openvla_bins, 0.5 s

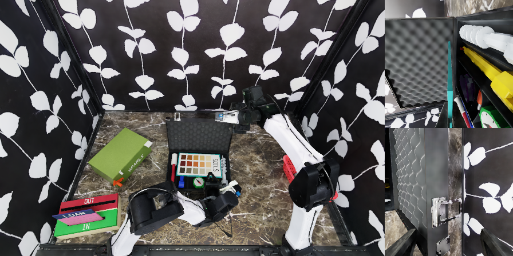R 170 -39 888, -33 5 94, 3 -100 6, 77. L 78 204 885, -4 -61 79, -2 80 61, 4. Camera 893, 1 -64 -77

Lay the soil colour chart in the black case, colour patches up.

128 128 128 128 128 128 218 129 134 140 130 128 125 0
